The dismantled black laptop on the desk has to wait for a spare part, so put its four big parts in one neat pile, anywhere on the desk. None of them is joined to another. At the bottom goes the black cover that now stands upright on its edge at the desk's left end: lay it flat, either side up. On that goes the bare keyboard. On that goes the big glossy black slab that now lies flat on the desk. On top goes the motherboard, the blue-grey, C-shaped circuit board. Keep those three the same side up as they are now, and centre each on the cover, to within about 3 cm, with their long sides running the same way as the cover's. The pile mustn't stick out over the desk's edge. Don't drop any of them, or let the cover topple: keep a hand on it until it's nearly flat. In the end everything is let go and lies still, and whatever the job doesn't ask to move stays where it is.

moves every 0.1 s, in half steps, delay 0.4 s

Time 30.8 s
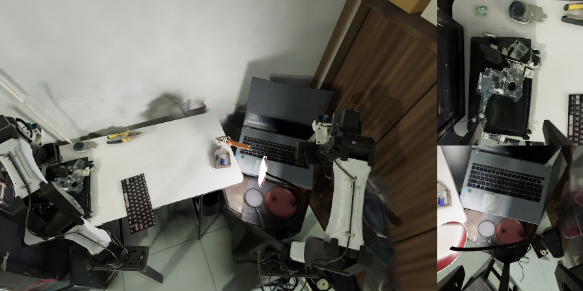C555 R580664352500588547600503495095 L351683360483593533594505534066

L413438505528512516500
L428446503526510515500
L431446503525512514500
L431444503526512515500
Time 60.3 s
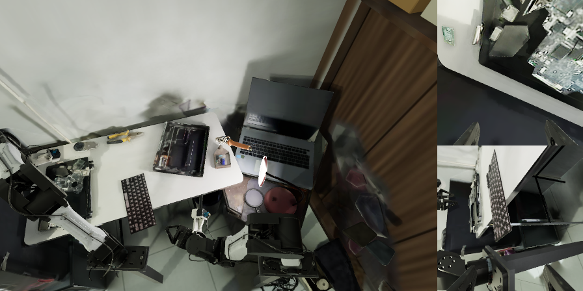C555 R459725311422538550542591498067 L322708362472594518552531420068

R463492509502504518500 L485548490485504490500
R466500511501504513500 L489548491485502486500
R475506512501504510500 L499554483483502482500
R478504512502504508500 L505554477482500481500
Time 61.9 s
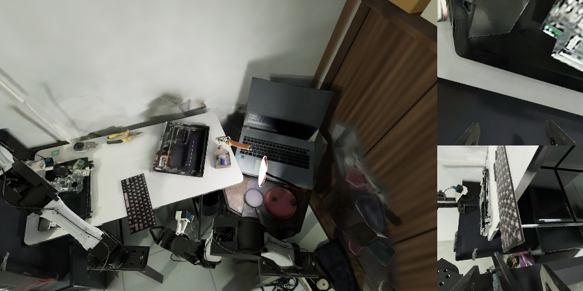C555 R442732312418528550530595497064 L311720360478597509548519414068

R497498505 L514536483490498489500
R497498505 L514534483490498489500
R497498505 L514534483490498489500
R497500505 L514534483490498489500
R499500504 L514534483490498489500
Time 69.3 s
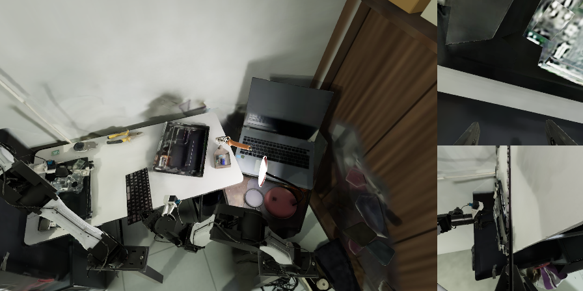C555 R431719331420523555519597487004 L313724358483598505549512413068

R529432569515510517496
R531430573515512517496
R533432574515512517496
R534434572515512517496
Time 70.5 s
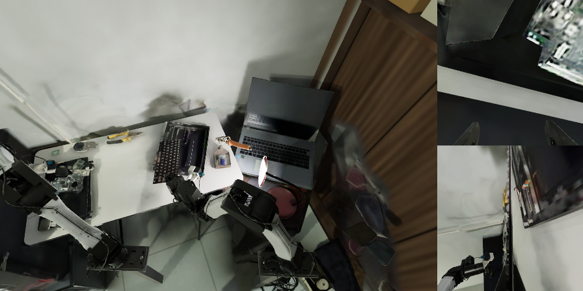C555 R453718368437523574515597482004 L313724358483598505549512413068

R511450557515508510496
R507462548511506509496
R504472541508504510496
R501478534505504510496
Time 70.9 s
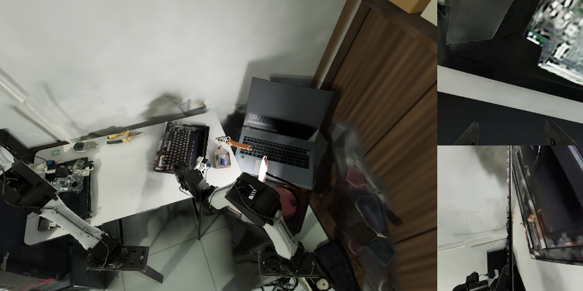C555 R459715379442520579511598483004 L313724358483598505549512413068

R497480527506502509496
R492486519502502511496
R490488515501502513496
R490488515501502513496
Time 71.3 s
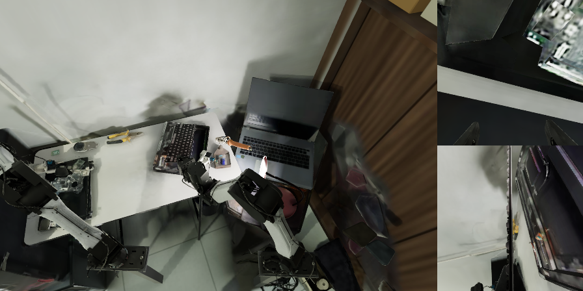C555 R463713385445520581509598481004 L313724358483598505549512413068

R490490512498502513496
R490490512497502515496
R488486511500500514496
R486484510503500514496
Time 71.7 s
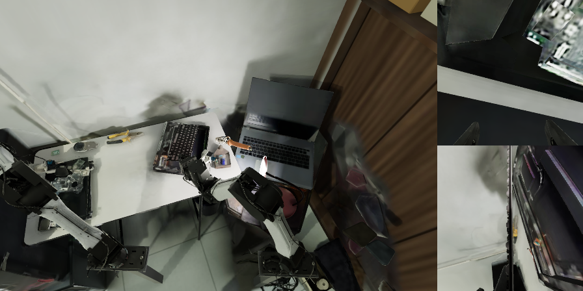C555 R463715386446523581507597478004 L313724358483598505549512413068

R486484510504500512496
R486486510505500510496
R487486508505500508496
R487486508506498506496
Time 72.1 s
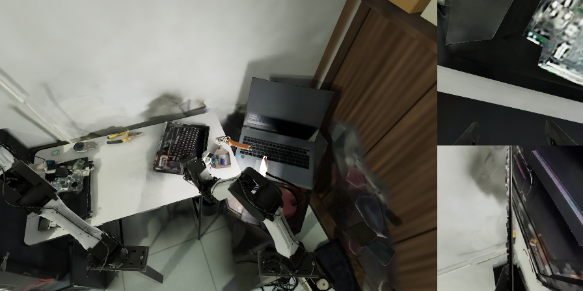C555 R463716386447525581503596473004 L313724358483598505549512413068

R489488510506498506496
R490488508507498504496
R490488508507498504496
R488488507507498504496
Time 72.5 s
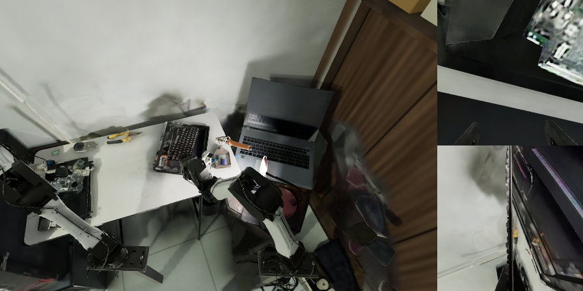C555 R463716387447525581501596472004 L313724358483598505549512413068

R488488507507498504496
R490488508507498504496
R490488508507500504496
R490488508507500504496
R488488507507498504496
R488488507507498504496
R488488507507498504496
R488490507507498504496
R488488507507498504496
R491488506507498504496
R491488506507500504496
R491488506507500504496
R491488506507500504496
R491488506507498504496
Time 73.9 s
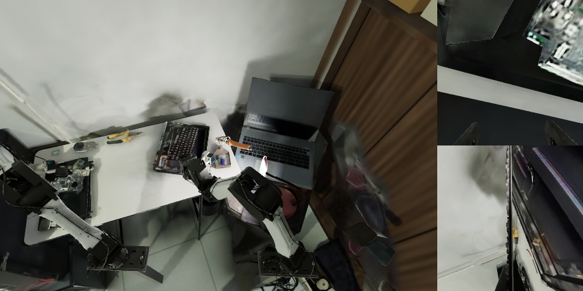C555 R463716387446524581501596471004 L313724358483598505549512413068

R491488506507498504496
R492488505507498504496
R493488503507500504496
R495488504507500504496
R492492505507498504514
R492494505507498504500
R491504506508498505507
R490508508511498505500
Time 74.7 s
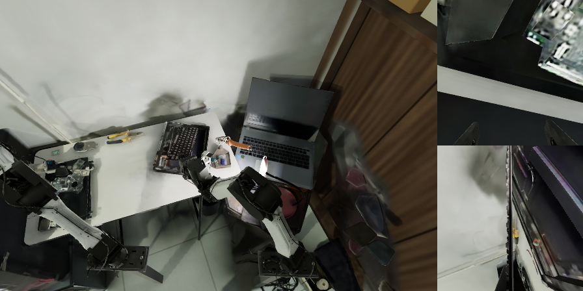C555 R463716387446524581500596472004 L313724358483598505549512413068

R487510508508498498510
R487510508505496489512
R487504506499494476519
R486512503494492462513
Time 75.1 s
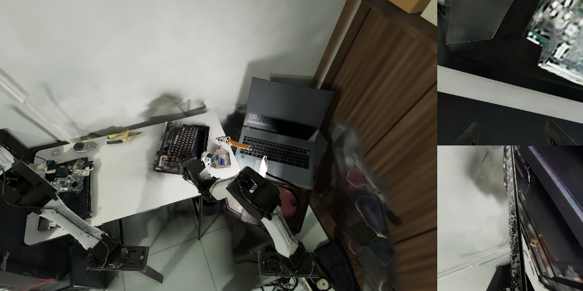C555 R462719387446524581500596472014 L313724358483598505549512413068

R489520495486490455517
R492520487485490454510
R496512476483490460510
R499502468484492466506
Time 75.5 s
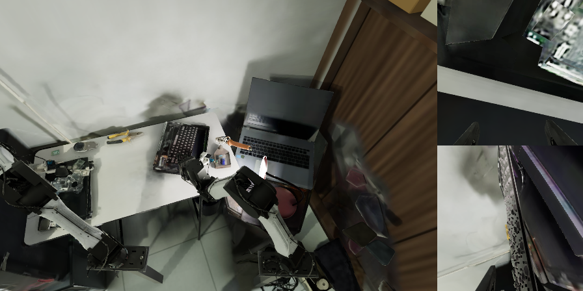C555 R461722389447530579508595470037 L313724358483598505549512413068

R501498455483494472507
R500502445481494474500
R501502441479494477505
R503502440478496479500
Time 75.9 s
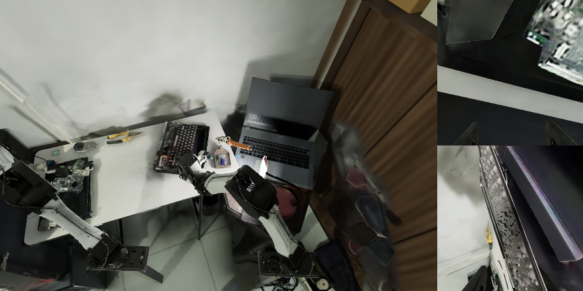C555 R460725388452547574527588461053 L313724358483598505549512413068

R507490442483498482500
R508478441485500486500
R509456439495500492500
R509434442506500499500
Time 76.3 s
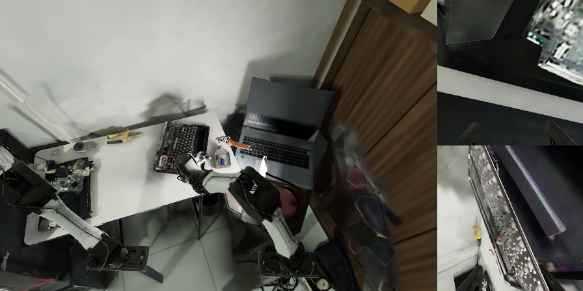C555 R460725382455558568535581454058 L313724358483598505549512413068

R513412444518502509509
R514406445526504515509
R513420458526504515507
R506434473525506514500
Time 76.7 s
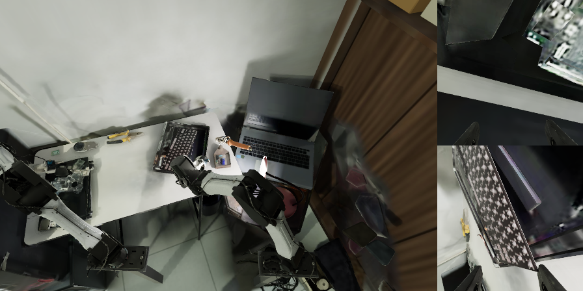C555 R460723374456563564539578450059 L313724358483598505549512413068

R503450492520506510500
R504464498514506507500
R504474498511504505500
R504476498509502504500
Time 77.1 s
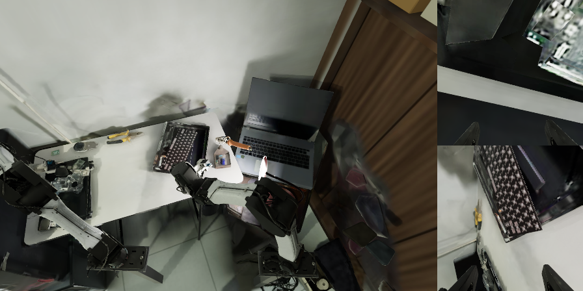C555 R462713366453555569535583458069 L313724358483598505549512413068

R502476497508502503500
R502476497508502503500
R503476495508502503500
R503476495508502503500
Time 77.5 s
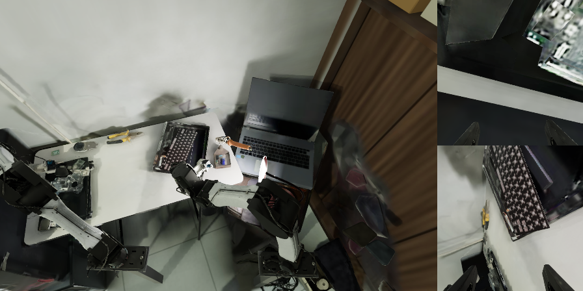C555 R462711366453552571533585460069 L313724358483598505549512413068

R502476497508502503500
R503476495508502503500
R503476495508502503500
R503478495508502503500
R502476494508502503500
R502478494508502503500
R502478494508502503500
R502478494506500502500
R502478494506500502500
R502478494506500502500
R502478494506500502500
R502478494506500502500
R503480495506500502500
R502488497
hold
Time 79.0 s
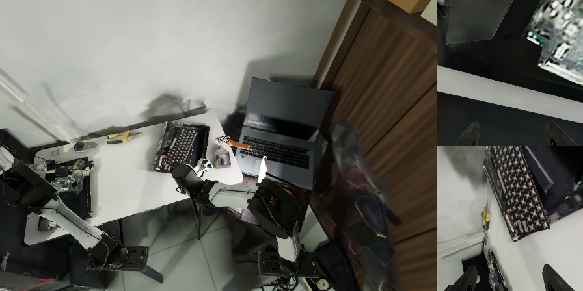C555 R462711366453551572533586460069 L313724358483598505549512413068

hold
hold
hold
hold
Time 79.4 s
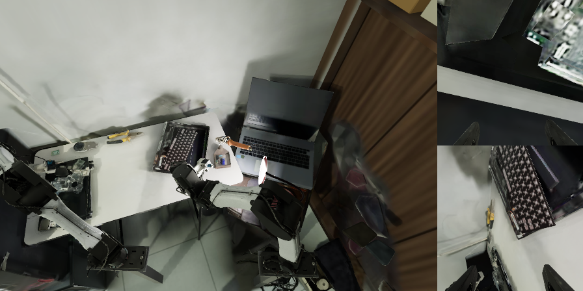C555 R462708365452549573531587461069 L313724358483598505549512413068

hold
R497506508498502499500
R495512516495504497500
R488526537487508494500
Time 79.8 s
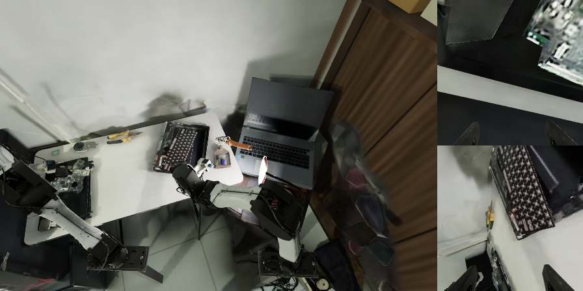C555 R462708365453549573532587462069 L313724358483598505549512413068

R481540559480510490500
R478560574474514485494
R488578581466516483494
R498572551471512486500
R500572540471510486500
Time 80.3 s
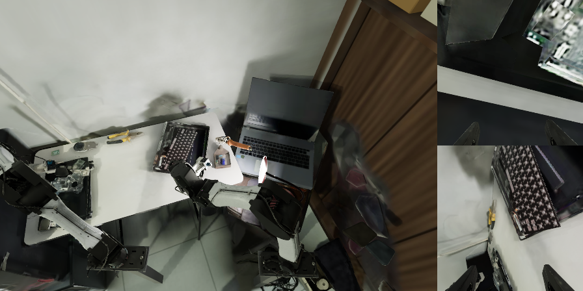C555 R459707369453549573531587461069 L313724358483598505549512413068

R499574535469508485500
R494570534473508490500
R504574524477506492500
R513576509479504491500
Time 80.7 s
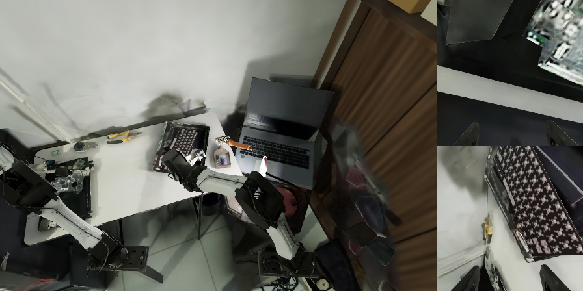C555 R457712380462558572533581452064 L313724358483598505549512413068

R509566504484502495500
R505558503487502498500
R504554505490502501500
R504554505490502501500
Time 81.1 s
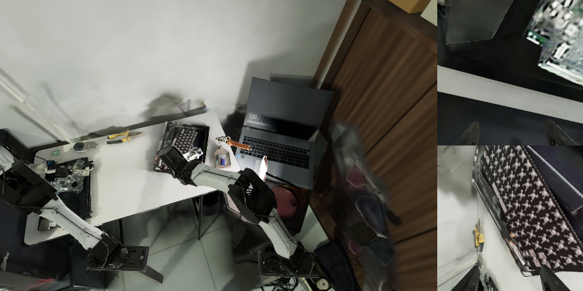C555 R455718384466564569535576446064 L313724358483598505549512413068

R507554504491502499500
R516552505489498498500
R523548508489494498500
R530542512489488498500
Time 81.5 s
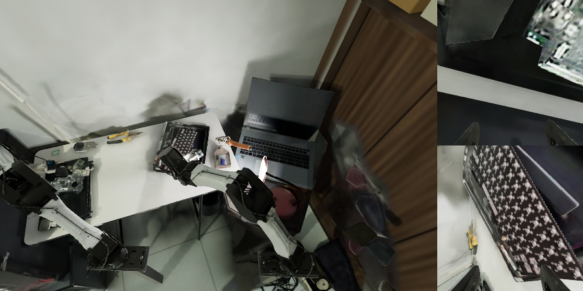C555 R455721384466565568535576445064 L313724358483598505549512413068

R533532515491484499500
R536528511492482497500
R538528508492484495500
R531528504490486493500
